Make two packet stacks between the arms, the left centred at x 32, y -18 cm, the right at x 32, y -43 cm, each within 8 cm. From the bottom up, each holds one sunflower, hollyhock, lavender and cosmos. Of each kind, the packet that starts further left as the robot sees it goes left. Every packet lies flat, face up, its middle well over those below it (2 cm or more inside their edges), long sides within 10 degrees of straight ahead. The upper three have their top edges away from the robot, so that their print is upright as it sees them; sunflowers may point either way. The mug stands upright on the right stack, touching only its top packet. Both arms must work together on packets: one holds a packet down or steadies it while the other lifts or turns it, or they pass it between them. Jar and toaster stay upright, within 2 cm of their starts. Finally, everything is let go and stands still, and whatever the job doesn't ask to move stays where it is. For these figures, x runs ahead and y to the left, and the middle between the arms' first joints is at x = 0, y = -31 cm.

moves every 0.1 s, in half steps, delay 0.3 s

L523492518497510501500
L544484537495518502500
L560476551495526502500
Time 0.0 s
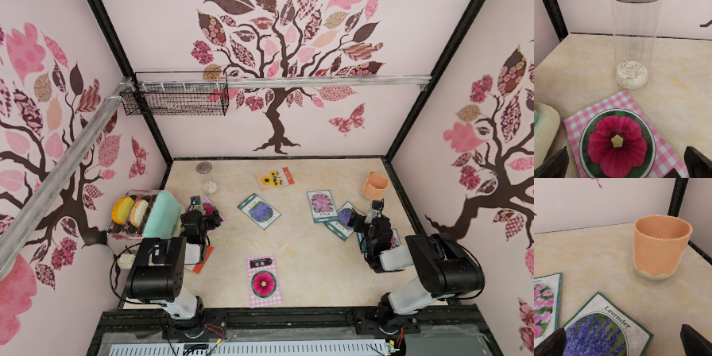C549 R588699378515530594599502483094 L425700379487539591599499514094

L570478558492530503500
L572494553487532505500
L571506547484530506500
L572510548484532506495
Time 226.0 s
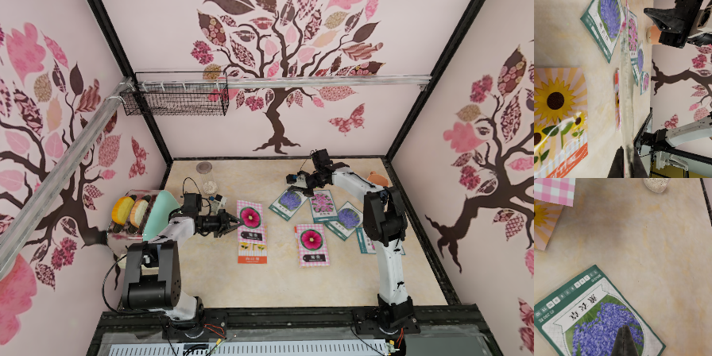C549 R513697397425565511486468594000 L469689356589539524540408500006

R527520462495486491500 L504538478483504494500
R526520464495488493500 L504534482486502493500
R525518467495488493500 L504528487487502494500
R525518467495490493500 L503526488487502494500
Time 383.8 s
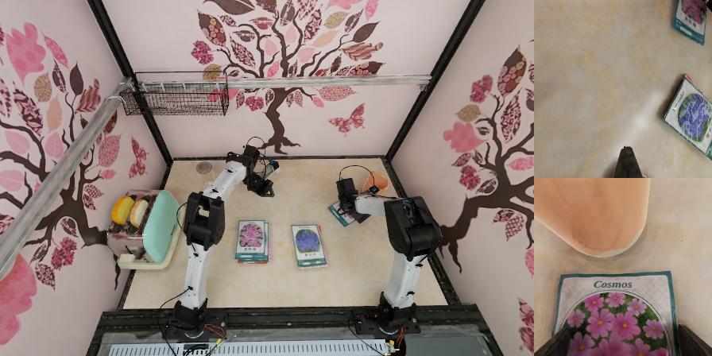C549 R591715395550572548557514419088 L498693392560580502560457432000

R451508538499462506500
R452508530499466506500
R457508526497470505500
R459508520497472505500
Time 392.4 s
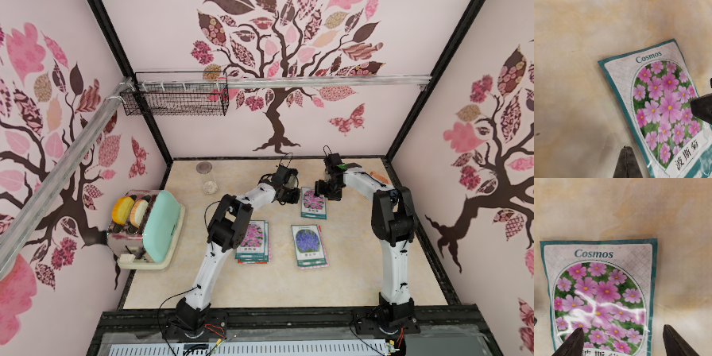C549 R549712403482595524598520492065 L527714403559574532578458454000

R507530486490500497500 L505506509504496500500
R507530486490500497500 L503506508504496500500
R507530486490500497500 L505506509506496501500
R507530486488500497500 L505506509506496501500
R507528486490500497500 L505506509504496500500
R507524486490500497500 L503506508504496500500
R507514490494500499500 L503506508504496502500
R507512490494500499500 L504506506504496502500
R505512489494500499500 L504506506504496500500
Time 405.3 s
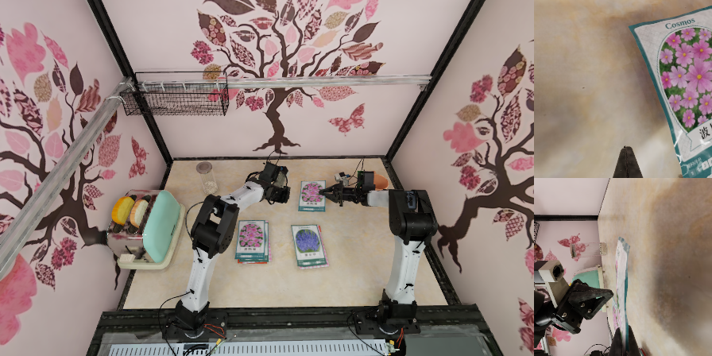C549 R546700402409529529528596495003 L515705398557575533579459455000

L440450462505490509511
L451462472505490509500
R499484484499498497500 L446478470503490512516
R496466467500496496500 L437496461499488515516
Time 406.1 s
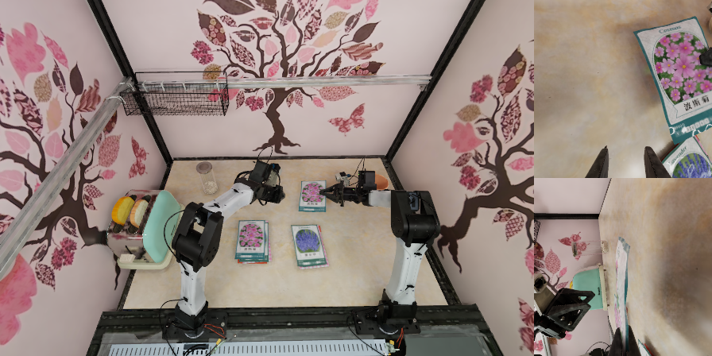C549 R546696400409529529529596495003 L504692390553575539583464457030

R490492429490492493500 L420500448496488518508
R490492446494492495500 L438502463497490516500
R490492446496492494500 L438502463499490515516
R490500442495492493500 L434506457497488516516
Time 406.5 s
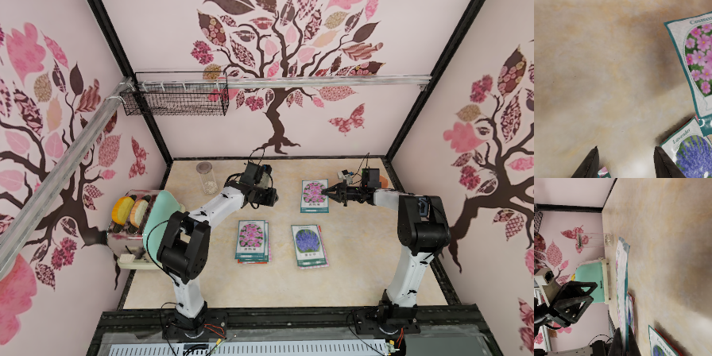C549 R546689393409530527531595497003 L495688385548576543586468460045

R489502426493492492500 L420510446495486520508
R489504444495492493500 L436506463497488516500
R487508443495492493500 L436504463497490516516
R486516438493492492500 L432510456497490516516
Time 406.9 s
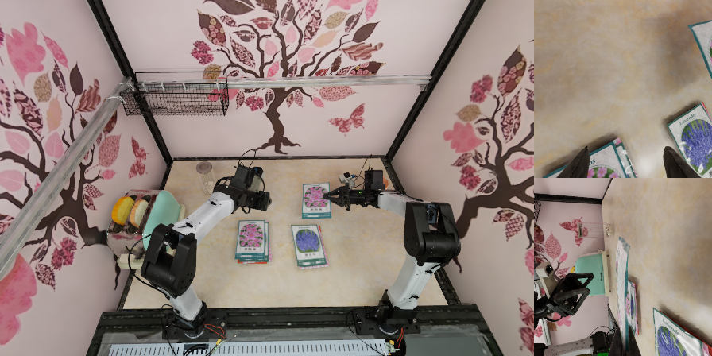C549 R546686385409532525533594498003 L486684379543578546589473464060

R484520422491490491500 L420514446493486519508
R487516440495492491500 L436514458495490515500
R488522446496492489500 L438512459497490516516
R488532441496492489500 L432518456494490517516
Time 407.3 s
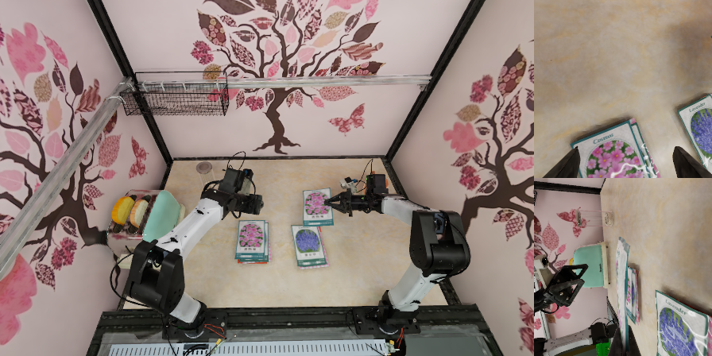C549 R545684376408534522534594498003 L477680373537579550592477468076

R488540428493492488500 L420518444493486519508
R491534445494494490500 L438516459494490517500
R492538452495492491500 L438516457494490517500
R492548452496492489500 L431524454492490516500
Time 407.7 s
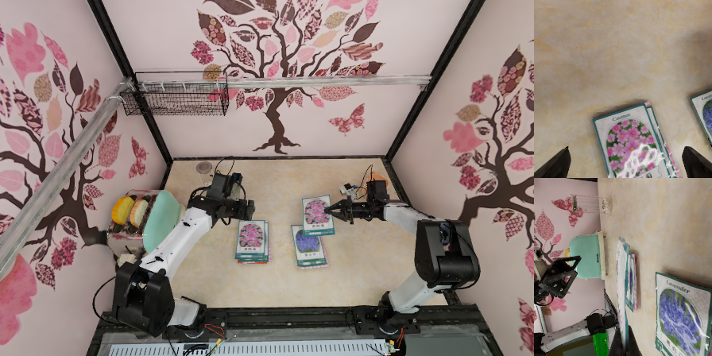C549 R543685367408536519536593499003 L467677367531579553594482472091

R490556442494492488500 L421528447491488518500
R491546454496492489500 L437522456492490516500
R493538477502494492500 L449522462493492514500
R496538494503496493500 L456530468491494514500
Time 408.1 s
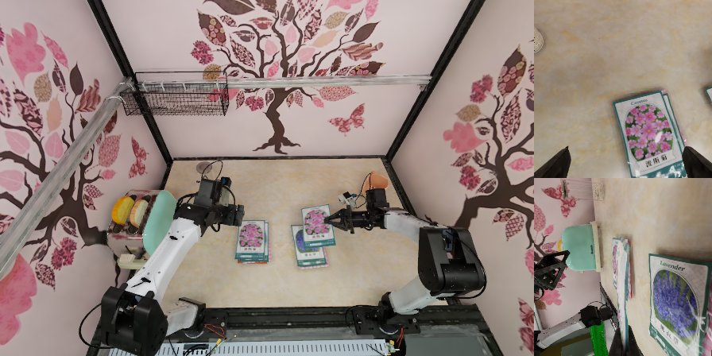C549 R543689358409538515538592499003 L458675361524580555596487476091

R495542496501498494500 L456536468489492513500
R497542496498498495500 L460532472490494511500
R496542498496498494500 L467528475491496509500
R496540498494498495500 L472526480491496509500
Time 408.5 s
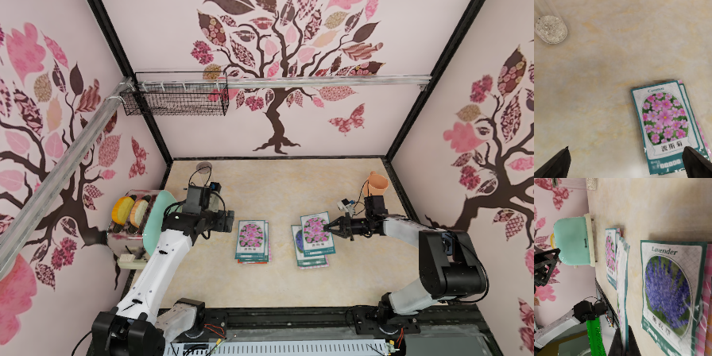C549 R542693354409539514539592500003 L450675355518580557598492480091

R497540496494498495500 L478526481492496507500
R495538496494498495500 L479528483492496507500
R495538496494498495500 L477528482492496507500
R495538496494498495500 L477528482492496507500
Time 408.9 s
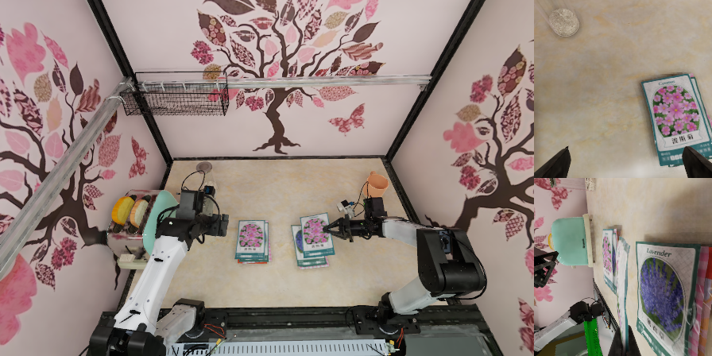C549 R542695354409539515539592501003 L446675352515580558598494482091

R496536494494498495500 L482526487492496507500
R496532494494498495500 L487524489491496505500
R496530494494498495500 L490524493491496505500
R496528494494498495500 L492526494491496505500
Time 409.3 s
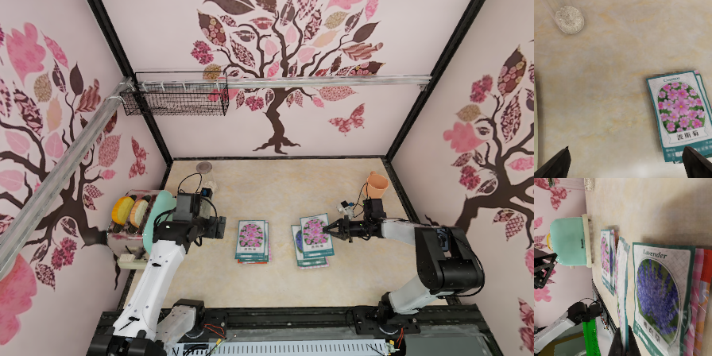C549 R542697354409539515539592502003 L443675351513580558598496483091

R496528494492498494500 L491524496491498505500
R496528494492498494500 L491524496491498505500
R496528494492498494500 L492524494491498505500
R496528494492498494500 L494524495492496503500
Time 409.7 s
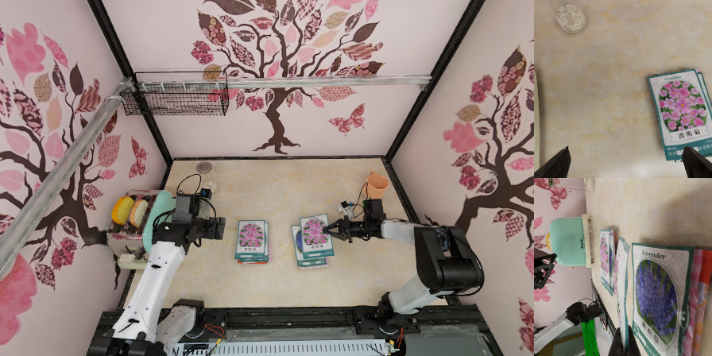C549 R542697354409539515539592502003 L443676350513580558598496483091

R496528494492498494500 L494524495492496503500
R496528494492498494500 L494524495492496503500
R496524494493498497500 L494524495492496503500
R498514495495498497500 L494524495492496503500
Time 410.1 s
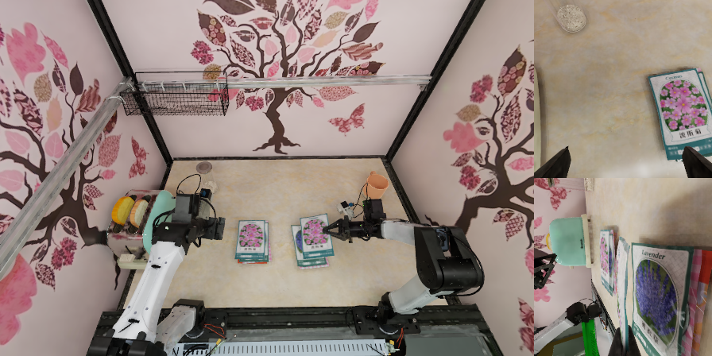C549 R542698354409539515540592502003 L443676350513580558598497483091

R499506497 L494524495492496503500
L495520497492496503500
L496514500495498502500
L498510499
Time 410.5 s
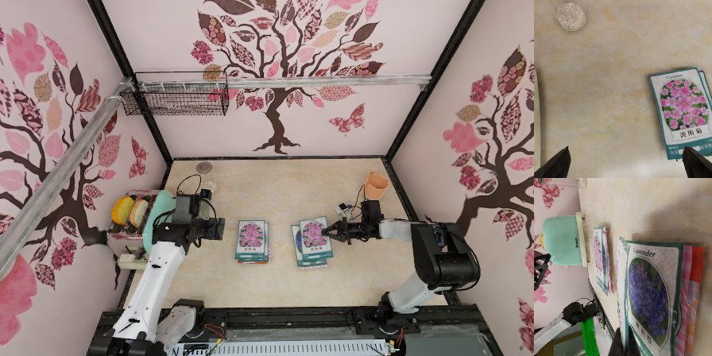C549 R542701354410541513541591500003 L443676350512581557599497483091

L500506500
L500506500
L500506500
R501496503 L500506500
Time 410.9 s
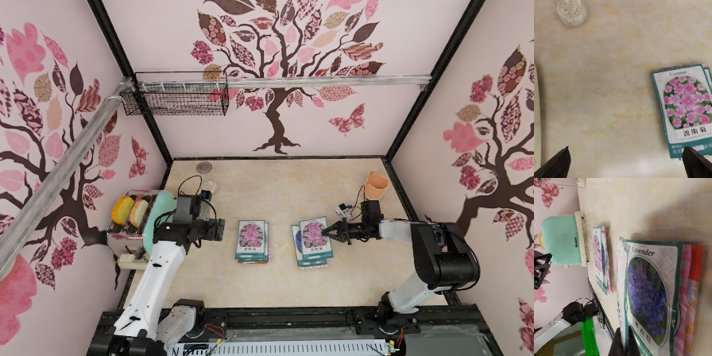C549 R542701354410541513541591500003 L442678350511582556599498484091

R500496504 L500506500
R500496504 L500506500
L500504500
hold
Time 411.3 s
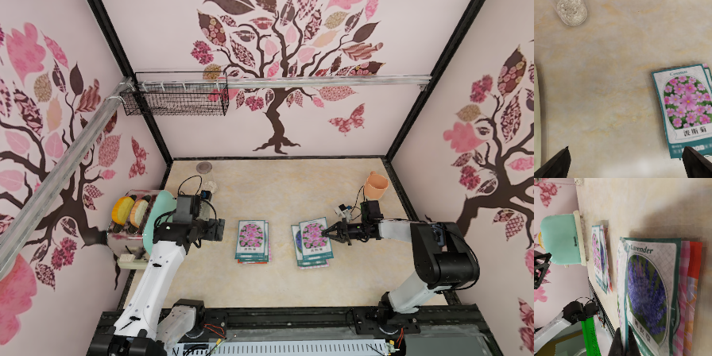C549 R542701353410541512542591499003 L442678350511582556599498484091

hold
hold
hold
hold
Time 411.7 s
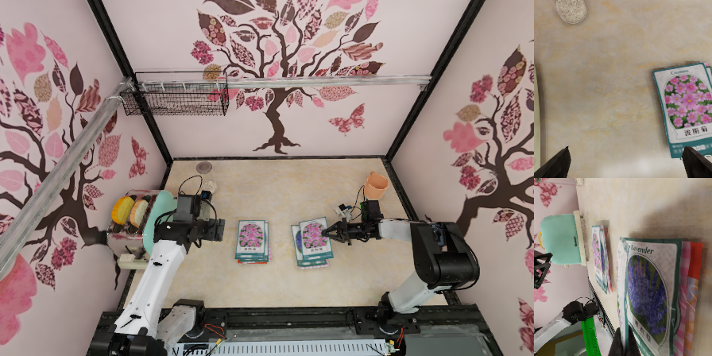C549 R542701353410541512542591499003 L442679350511582555599498484091

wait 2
R498516499
R495530497
R493528497500498500514
R490518493500500500514
R498518495501500485524
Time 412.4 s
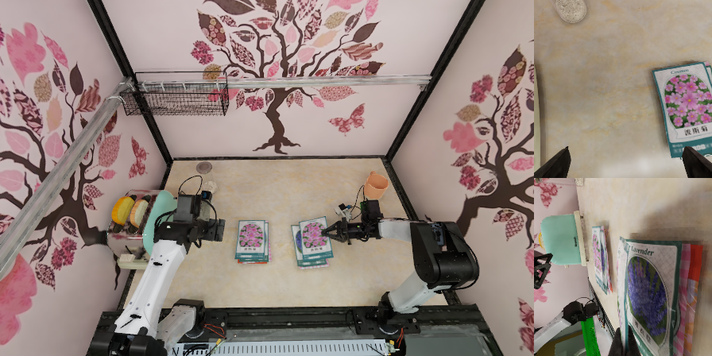C549 R542702354410541512542591499003 L442679350511583555599498484091

R509526495500500467515
R512520494499502455516
R512506499503502448508
R512496497504500444512
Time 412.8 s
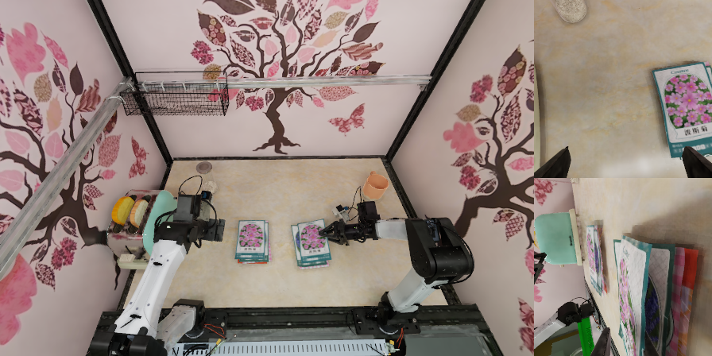C549 R540705354411544511545589500026 L442679350511583555599498484091

R517494497503502444509
R529504494499504446507
R542510491498504448500
R551510491498504459500
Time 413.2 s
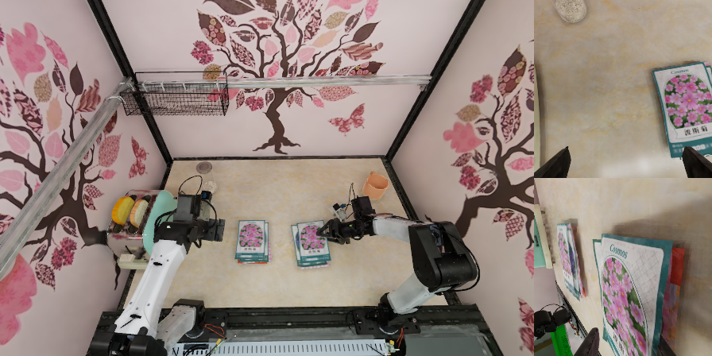C549 R540706354424564511564577502043 L442679350511583555599498484091

R554504495500504469500
R549490495501502479500
R546480496503502484500
R538448500503502484508
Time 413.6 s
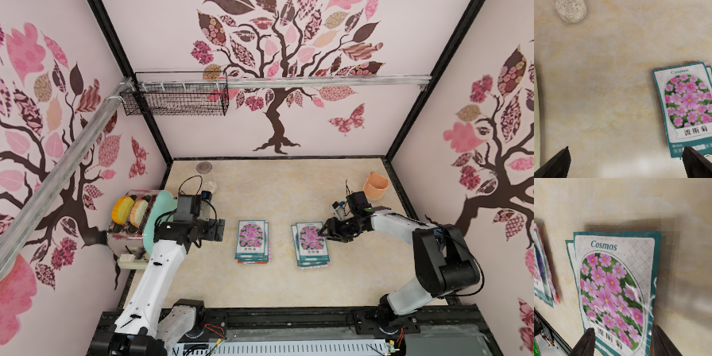C549 R544708353440579510580560502047 L442679350511583555599498484091

R529424500504502482508
R519436498504500487500
R516464490501502489500
R514494480495502493500
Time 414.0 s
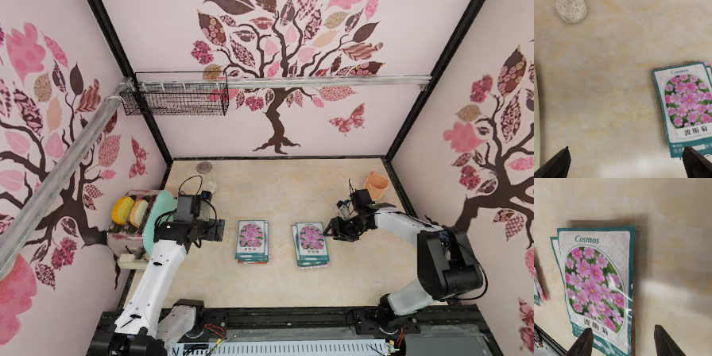C549 R549705354447584510585553502053 L442679350511583555599498484091

R510502483494502495500
R507498490
R505498494
R506496496
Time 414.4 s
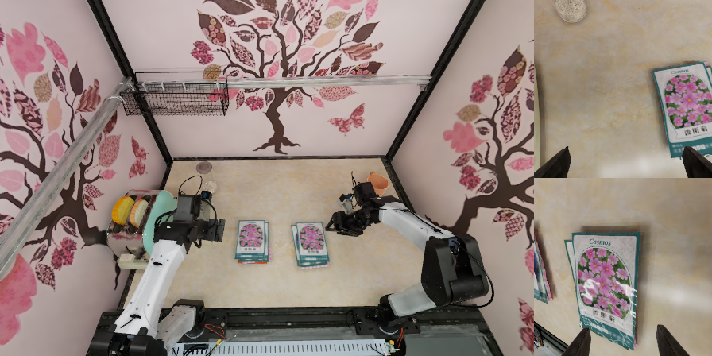C549 R550699354450586511587550503055 L442679350511583555599498484091

R506496496
R506496496
R505496498
R505496498
R505496498
R505496498
R505496498
R505496498
R505496498
R504496497
R503496499
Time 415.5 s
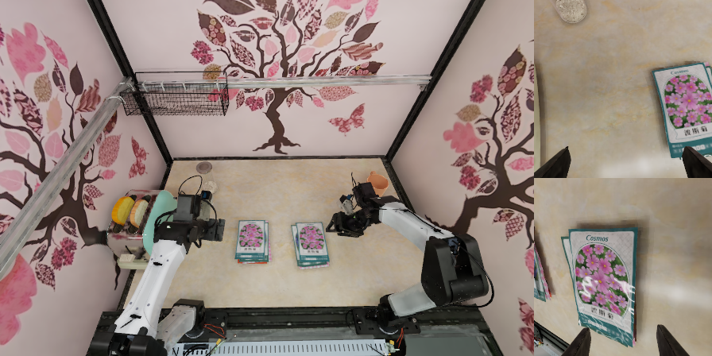C549 R551699353451586510587549502055 L442679350511583555599498484091

hold
hold
hold
R518486518504498495500
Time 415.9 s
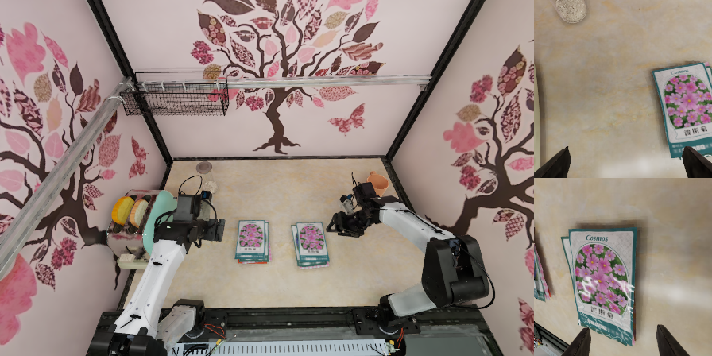C549 R551699353451587511587549502055 L442679350511583555599498484091

R535470537510496489500
R547460556513494486500
R556466564512492484500
R559482557507490481500
R560492551505488480500
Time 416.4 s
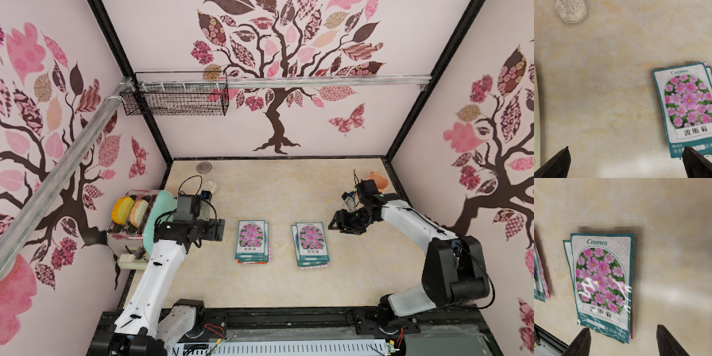C549 R554695357453587514588547505055 L442679350511583555599498484091

R559492553507488481495
R560492555507488481495
R561492558507488481500
R562496561507488481500
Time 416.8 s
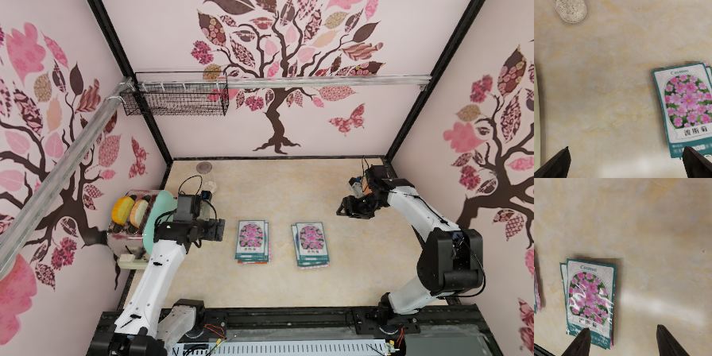C549 R562689368460589520591539511054 L442679350511583555599498484091

R562498561507488481500
R560502560507490481500
R562506561509490482500
R563508563509490482500
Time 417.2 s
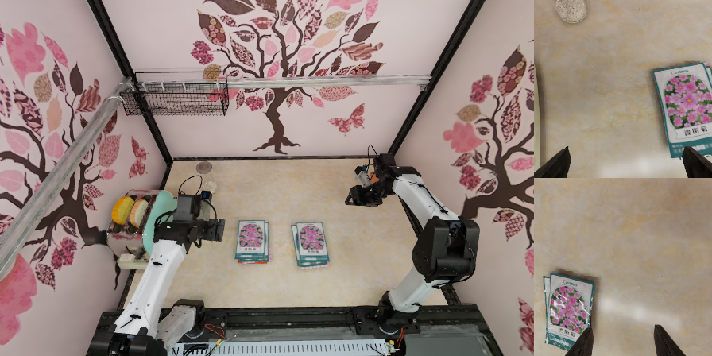C549 R571685378467591525594530518051 L442679350511583555599498484091

R565508564509490482500
R565512569509490482500
R563516568509490482500
R562518565508490484500
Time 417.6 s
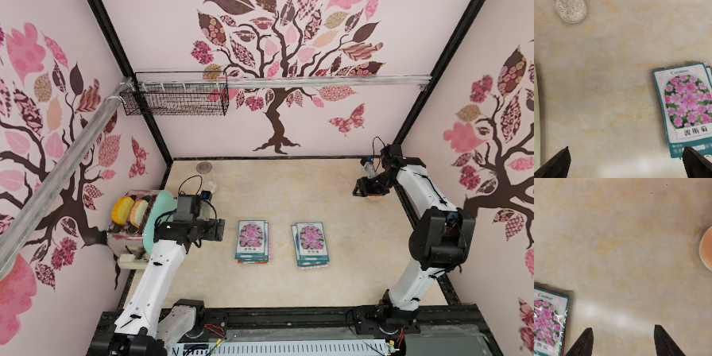C549 R581684388474592530595520524051 L442679350511583555599498484091

R559524562508490484500
R555526557507490486500
R547528549506492487500
R538528545505494489500
